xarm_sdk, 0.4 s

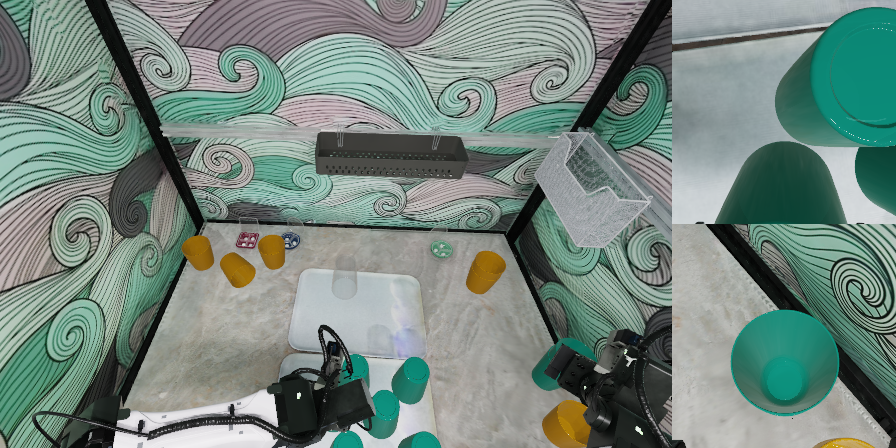R 198 -448 208, 60 -43 -67, -58 -82 1, 92. L 151 54 120, 44 -14 -89, -19 -98 6, 64. Camera -46 39 852, 69 3 -72, 5 -100 1
right.set_servo_cartesian([197.8, -447.9, 207.9, 179.3, -47.7, -34.9])
right.set_gripper_position(840)
left.set_servo_cartesian([150.7, 54.0, 119.7, 175.9, -27.3, -8.9])
left.set_gripper_position(583)

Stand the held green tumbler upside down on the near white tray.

right.set_servo_cartesian([199.1, -449.5, 204.6, 179.9, -47.4, -35.8])
right.set_gripper_position(850)
left.set_servo_cartesian([149.7, 68.1, 112.4, 180.7, -27.5, -10.4])
left.set_gripper_position(212)
